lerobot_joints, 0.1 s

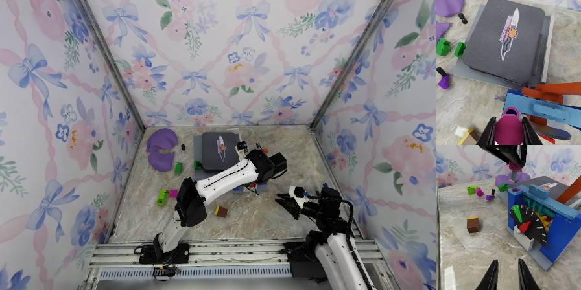R joints -8 27 12 -20 -63 -33, 179 -179 157, 49 83 -26, 86 -50 0, 23. L joints -63 122 124 -87 -41 -79, 293 -18 223, 62 24 -75, 32 -95 -4, 27. Camera -116 85 900, 62 -1 -78, -1 -100 0
{"right_j1.pos": -7.8, "right_j2.pos": 27.4, "right_j3.pos": 11.9, "right_j4.pos": -20.2, "right_j5.pos": -63.0, "right_j6.pos": -33.5, "right_grip.pos": 25, "left_j1.pos": -63.2, "left_j2.pos": 121.9, "left_j3.pos": 124.2, "left_j4.pos": -87.1, "left_j5.pos": -41.3, "left_j6.pos": -78.6, "left_grip.pos": 30}

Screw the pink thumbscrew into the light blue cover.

{"right_j1.pos": -8.3, "right_j2.pos": 27.7, "right_j3.pos": 12.0, "right_j4.pos": -20.7, "right_j5.pos": -62.9, "right_j6.pos": -34.1, "right_grip.pos": 25, "left_j1.pos": -63.7, "left_j2.pos": 122.1, "left_j3.pos": 122.6, "left_j4.pos": -84.9, "left_j5.pos": -44.5, "left_j6.pos": -81.0, "left_grip.pos": 16}
